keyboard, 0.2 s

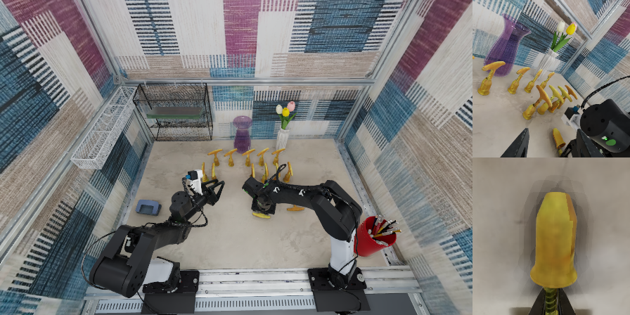R 115 870 398, 5 97 22, 97 1 -24, 10. L -76 690 429, 67 2 74, 63 -56 -55, 44. Camera 883, -1 78 63, 100 1 0

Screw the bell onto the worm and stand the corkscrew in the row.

R> a1 r6 s12 k1 e1 x10
